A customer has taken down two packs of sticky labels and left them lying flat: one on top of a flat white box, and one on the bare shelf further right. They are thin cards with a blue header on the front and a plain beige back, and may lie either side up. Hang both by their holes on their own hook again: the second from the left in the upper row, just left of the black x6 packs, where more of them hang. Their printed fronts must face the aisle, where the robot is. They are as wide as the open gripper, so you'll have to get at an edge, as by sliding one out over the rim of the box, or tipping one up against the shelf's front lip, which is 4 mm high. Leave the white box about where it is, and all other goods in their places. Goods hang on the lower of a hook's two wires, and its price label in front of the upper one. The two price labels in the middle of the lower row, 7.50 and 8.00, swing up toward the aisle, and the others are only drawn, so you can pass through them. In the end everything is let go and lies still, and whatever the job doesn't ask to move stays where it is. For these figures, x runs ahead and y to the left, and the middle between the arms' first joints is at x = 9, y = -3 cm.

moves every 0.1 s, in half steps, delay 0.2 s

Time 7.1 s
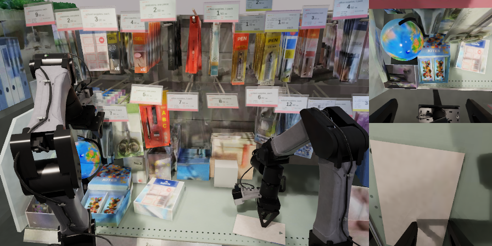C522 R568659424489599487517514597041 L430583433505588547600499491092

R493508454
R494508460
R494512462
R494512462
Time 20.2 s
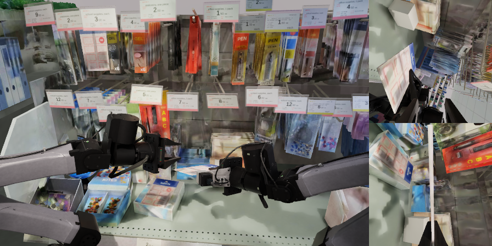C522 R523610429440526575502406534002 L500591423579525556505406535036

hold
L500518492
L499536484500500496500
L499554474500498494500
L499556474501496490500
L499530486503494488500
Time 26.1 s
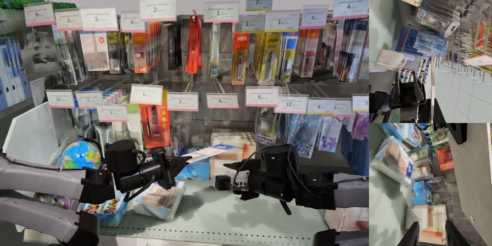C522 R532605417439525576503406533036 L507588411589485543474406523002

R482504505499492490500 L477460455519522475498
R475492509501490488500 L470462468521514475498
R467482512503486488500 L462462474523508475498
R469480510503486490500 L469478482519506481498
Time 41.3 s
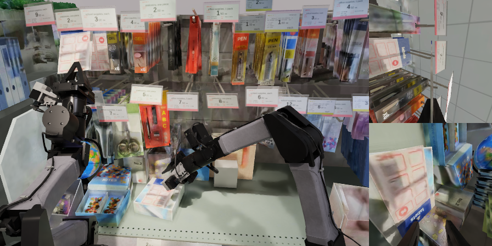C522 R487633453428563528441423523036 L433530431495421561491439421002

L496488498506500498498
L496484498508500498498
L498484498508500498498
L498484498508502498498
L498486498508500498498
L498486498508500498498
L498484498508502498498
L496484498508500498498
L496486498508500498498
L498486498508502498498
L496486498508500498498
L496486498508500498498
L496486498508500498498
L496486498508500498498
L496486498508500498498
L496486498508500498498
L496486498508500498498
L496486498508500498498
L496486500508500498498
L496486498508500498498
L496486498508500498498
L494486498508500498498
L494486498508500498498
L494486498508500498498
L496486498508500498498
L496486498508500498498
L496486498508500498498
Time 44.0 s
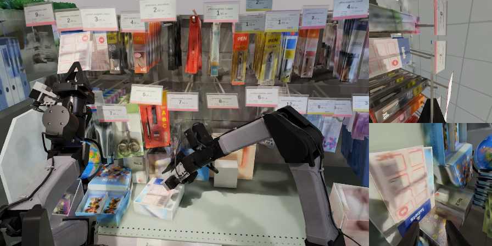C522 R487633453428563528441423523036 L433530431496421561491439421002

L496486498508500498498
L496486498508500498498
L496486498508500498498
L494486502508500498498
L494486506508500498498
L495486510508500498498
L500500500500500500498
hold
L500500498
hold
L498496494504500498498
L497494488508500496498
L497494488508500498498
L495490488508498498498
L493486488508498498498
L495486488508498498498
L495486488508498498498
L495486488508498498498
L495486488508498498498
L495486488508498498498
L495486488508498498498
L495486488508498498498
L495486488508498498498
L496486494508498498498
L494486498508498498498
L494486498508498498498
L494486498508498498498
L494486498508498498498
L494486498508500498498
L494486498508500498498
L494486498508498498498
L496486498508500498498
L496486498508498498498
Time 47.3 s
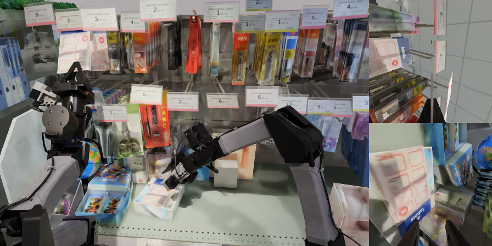C522 R487633453428563528441423523036 L433530431496421561491439421002

L496490494508500498498
L497494490508500498498
L497496490508500498498
L495490490508498498498
L495486490508498498498
L495486490508498498498
L495486490508498498498
L495486490508498498498
L495486490508498498498
L493486490508498498498
L495486490508498498498
L495486490508498498498
L495486490508498498498
L496486492508498498498
L496486496508498498498
L496486502508500498498
L494486506508500498498
L497484512508500498498
L500500500500500500498
hold
L500500500
hold
L498496494504500498498
L497494488508500496498
L495490490508500496498
L493486490508498498498
L493486490508498498498
L495486490508500498498
L495486490508500498498
L495486490508500498498
L497486490508500498498
L495486490508500498498
L495486490508500498498
L495486490508500498498
L496486492508500498498
L496484496508500498498
L496486496508500498498
L496486496508500498498
L496486496508500498498
L496484496508500498498
L496486496508500498498
L496484496508500498498
L496486496508500498498
L496484496508500498498
L496486496508500498498
L496486496508500498498
L494486496508500498498
L496486496508500498498
L496486496508500498498
L496486496508500496498
L496486496508500496498
L494486496508500496498
L494486496508498496498
L494486496508498496498
L494486500508500496498
L494486504508498496498
L494484508508500496498
L500500500500500500498
hold
L500500500
hold
L500496494504500498498
L497492490508500496498
L495488490508500496498
L495484490508500498498
L495486490508500498498
L497486490508500498498
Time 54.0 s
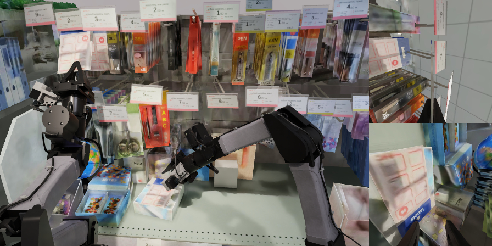C522 R487633453428563528441423523036 L433530431496421561491439421002

L498486492508500498498
L497486490508500498498
L497486490508500498498
L497486490508500498498
L497486490508500498498
L497486490508500498498
L496486494508500498498
L496486498508500498498
L498486498508500498498
L498486498508500498498
L498486496508500498498
L496486496508500498498
L496486496508500498498
L496486498508500498498
L498486496508500498498
L498486498508500498498
L496486496508500498498
L496486498508500498498
L496486498508500498498
L496486498508500498498
L496486498508500498498
L496486498508500498498
L496486498508500498498
L496486496508500498498
L496486498508500498498
L496486498508500498498
L496486500508500498498
L496486504508500498498
L496486508508500498498
L497486512508500498498
L500500500500500500498
hold
L500500500
hold
L498494498502500498498
L496490498506500498498
L496488498506500498498
L496486496508500496498
L496486496508500496498
L496486496508500498498
L494486496508498498498
L496486496508500498498
L496486496508500498498
L496486496508500498498
L496486496508500498498
L496486496508500498498
L496486496508500498498
L496486496508500498498
L496486496508500498498
L496486498508500498498
L496486496508500498498
L496486496508500498498
L496486496508500498498
L496486498508500498498
L496486496508500498498
L496486496508500498498
L496490492508500498498
L495494488508500498498
L497494488508500498498
L495490490508500498498
L495486490508498498498
L495486490508498498498
L495486490508498498498
L495484490508498498498
L495486490508498498498
L493486490508498498498
L493486490508498498498
L495486490508498498498
L495484490508498498498
L494484492508498498498
L494484496508500498498
L494484502508500498498
L494486506508500496498
L495486512508500496498
L500500500500500500498
hold
L500500498
hold
L500504500504502498498
L500510500508502496498
L500512496508502496498
L499512490508502496498
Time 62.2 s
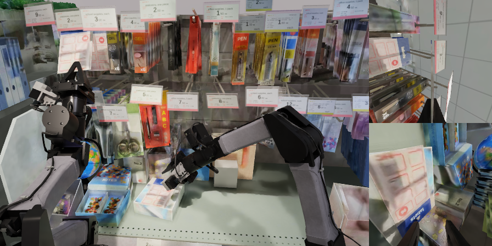C522 R487633453428563528441423523036 L433530431496421561491439421002

L499510484508500498498
L499508480508500498498
L499508480508500498498
L497508486
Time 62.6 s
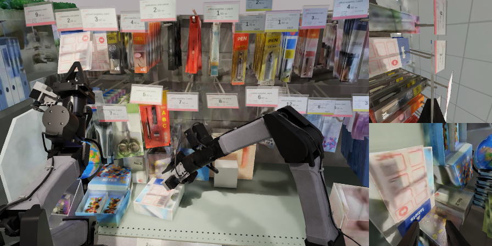C522 R487633453428563528441423523036 L433530431496421561491439421002

L497506486
L498512496
L499532524488500499498
L499552554476500497498
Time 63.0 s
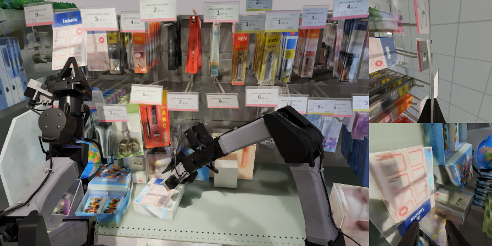C522 R487633453428563528441423523036 L433523421495413549491451413002

L499556560474500497498
L499556560474502497498
L501556560474502499498
L501556560474502499498
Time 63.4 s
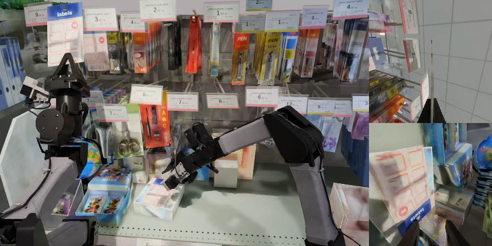C522 R487633453428563528441423523036 L433523420494413548491452413002

L501552556476502499498
L501540544480502499498
L502524528486502499498
L501510516494502498498
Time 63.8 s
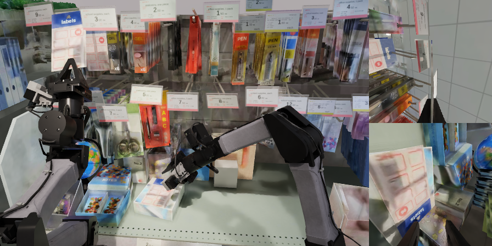C522 R487633453428563528441423523036 L433529426494418556491444417002

L500504506
hold
hold
L500498496
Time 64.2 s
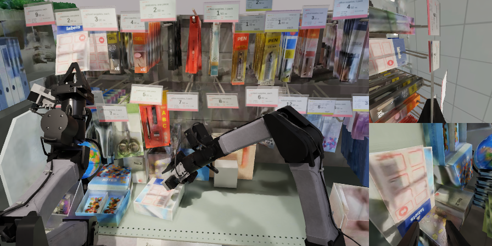C522 R487633453428563528441423523036 L433530428494419559490442419002

L500498496
L500498496
L500496496
L500496496
L500496496
L500496494
L500496494
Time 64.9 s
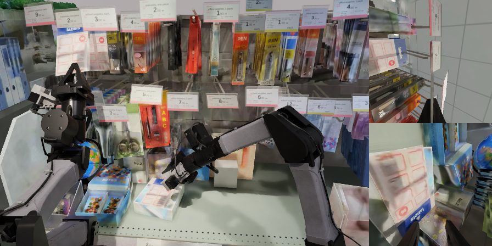C522 R487633453428563528441423523036 L433530428494419559490442419002

L500496494
L500496496
hold
hold
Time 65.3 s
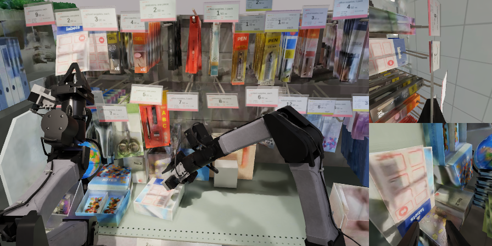C522 R487633453428563528441423523036 L433530428494419558490443419002

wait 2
L502494500
L502492504
L502488508500502502498
L503484512
L502482506
L504476498
L504472492508502502498
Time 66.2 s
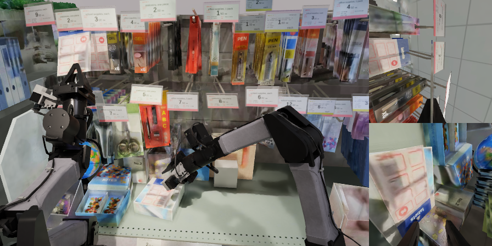C522 R487633453428563528441423523036 L433531432494421561489440421002

L505470486508502504498
L505472486508502504498
L505474484508502504498
L503474484508502504498
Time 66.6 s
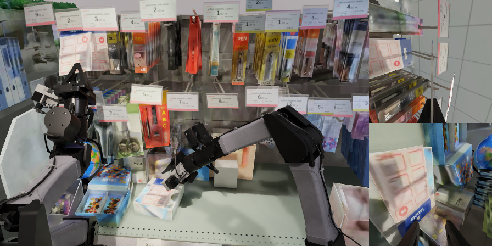C522 R487633453428563528441423523036 L433531432494421561488440421002

L503474486506502504498
L505476486506500504498
L505476488506500502498
L500500500500500500498
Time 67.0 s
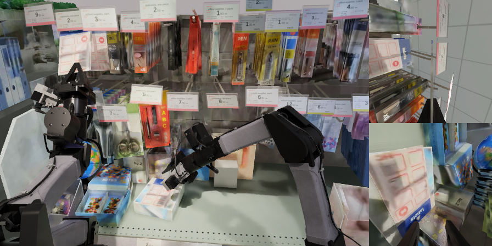C522 R487633453428563528441423523036 L433531432494420560488441420002

L500500500
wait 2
L500504500502498502498
L500510500506498504498
L500512494506498504498
L501512488504498504498
L503510478
L502508468
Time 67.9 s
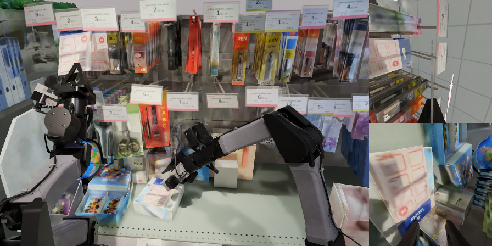C522 R487633453428563528441423523036 L433531432494420560489441420002

L502504466
L501510478
L500518500490496501498
L500514506488496501498
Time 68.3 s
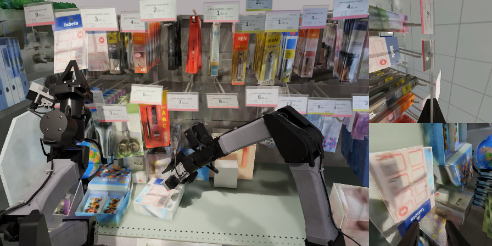C522 R487633453428563528441423523036 L433527424495416553489447416002

L500510508488496501498
L498506508490496499498
L499508510490498499498
L495514518490496499498
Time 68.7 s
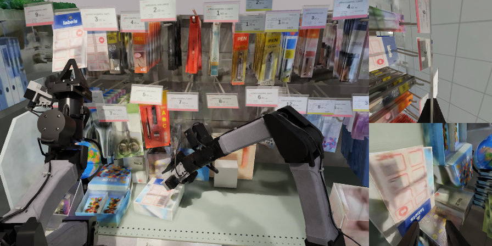C522 R487633453428563528441423523036 L433526423495416554490446416002

L493518522488496499498
L493520522488496499498
L495522524488498497498
L495524524488498497498
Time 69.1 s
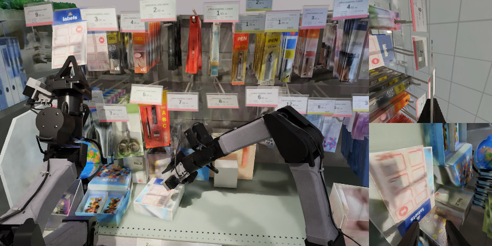C522 R487633453428563528441423523036 L434524422496416554490447416002

L495524526488498499498
L493524524488496499498
L495524524488498499498
L495520520490498499498
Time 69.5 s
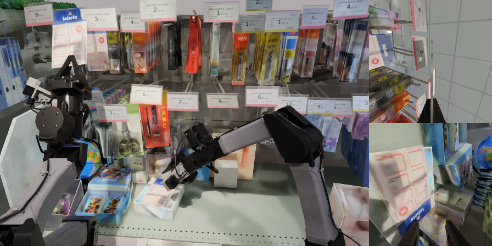C522 R487633453428563528441423523036 L434525423496416555490446417002

L497518514494498498498
L497514510
L496512508
L498508504
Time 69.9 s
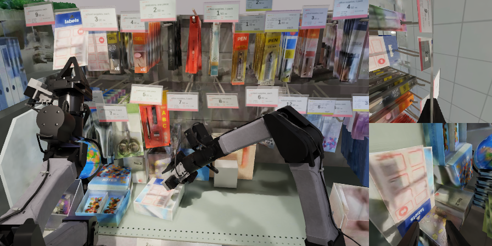C522 R487633453428563528441423523036 L433526425495418558490443418002

hold
hold
hold
hold
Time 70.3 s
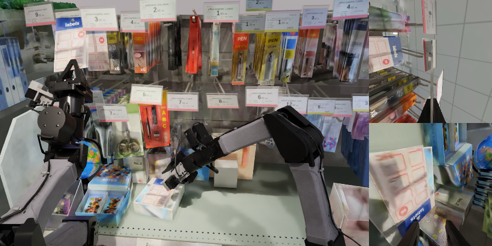C522 R487633453428563528441423523036 L433528426495419559490442419002

hold
L500498496
L500498496
L500498496
L502496496
L502498498
L500498498
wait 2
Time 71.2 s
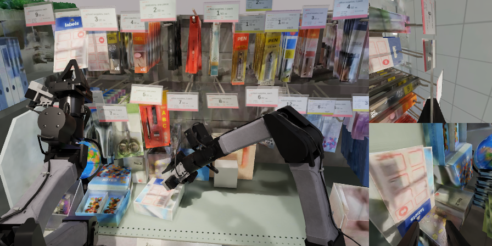C522 R487633453428563528441423523036 L433527425495419558490443419002

hold
L502500504
L502500506
L502500508
L500500508
L500498508500502500498
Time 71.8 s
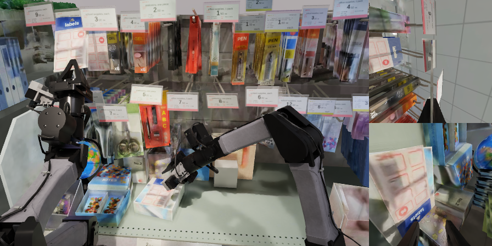C522 R487633453428563528441423523036 L433528426495419558490442419002

L503498510
L505498510
L504496508
L504494506504504500498
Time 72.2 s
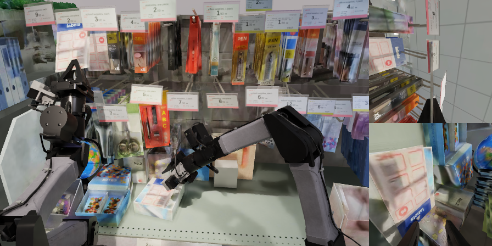C522 R487633453428563528441423523036 L433528429495420559490441420002

L504494504504504500498
L504494500504504500498
L506494498504506500498
L506492494504506500498
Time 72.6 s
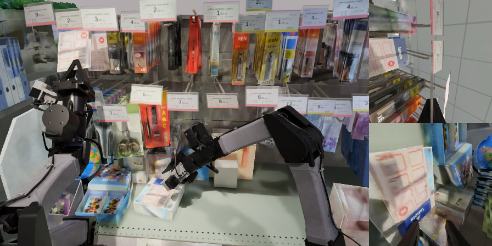C522 R487633453428563528441423523036 L433528431495420559491441420002

L506494494504506500498
L506496496
L506496496
L506498498
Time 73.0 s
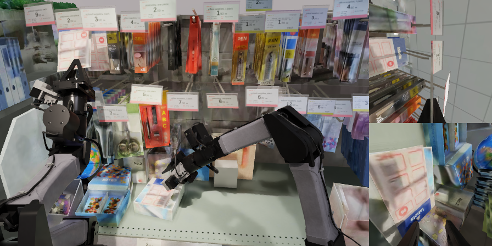C522 R487633453428563528441423523036 L433528430495419558490442419002

L506498500
L504498500
hold
hold
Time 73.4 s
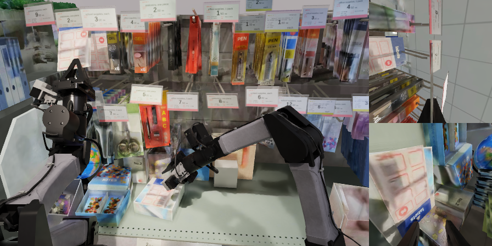C522 R487633453428563528441423523036 L434528430495419558488443419002

hold
hold
hold
hold
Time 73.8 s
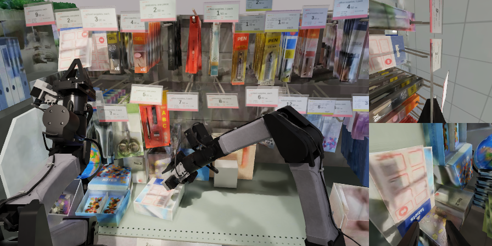C522 R487633453428563528441423523036 L434528430496419558488443419002

L500500502
L498500506
L499500510
L499498510
L498496508
L498496508504500500498
L499496512
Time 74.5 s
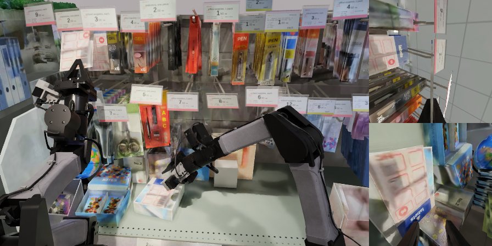C522 R487633453428563528441423523036 L434528432496419558488442419002

L499498514
L499500516
L499502518
L499506520
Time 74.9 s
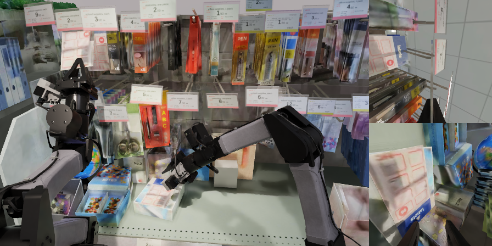C522 R487633453428563528441423523036 L434528434496417556488445418002

L497508524498502500498
L497508524
L497506522
L499498510
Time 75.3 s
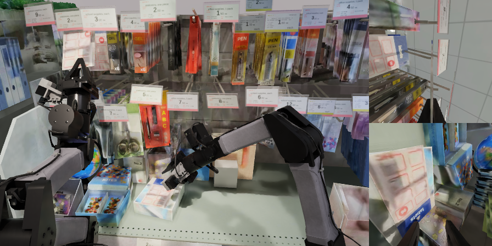C522 R487633453428563528441423523036 L434529438497418558487443419002

L500496506502500500498
L500496508
L501496510
L501496510498500500498
